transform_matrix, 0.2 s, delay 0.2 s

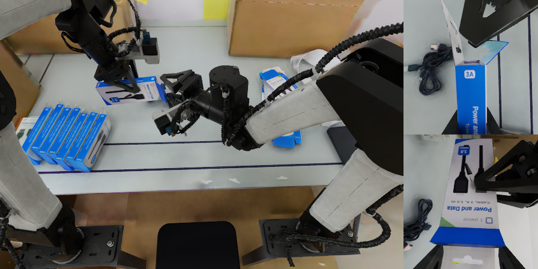R 332 51 151, 62 77 -16, 7 15 99, 60. L 340 135 154, -4 -42 -91, -100 0 4, 22. Camera -75 -8 554, 55 -4 -83, -4 -100 2
right matrix: -0.779 0.072 0.622 0.332 0.625 0.153 0.765 0.051 -0.041 0.986 -0.165 0.151; gripper: 0.060
left matrix: 0.014 -0.999 -0.038 0.340 -0.907 0.004 -0.420 0.135 0.420 0.040 -0.907 0.154; gripper: 0.022

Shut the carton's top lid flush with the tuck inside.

right matrix: -0.786 0.074 0.613 0.334 0.616 0.158 0.771 0.050 -0.040 0.985 -0.170 0.150; gripper: 0.058
left matrix: 0.013 -0.999 -0.037 0.340 -0.907 0.004 -0.420 0.135 0.420 0.039 -0.907 0.154; gripper: 0.019
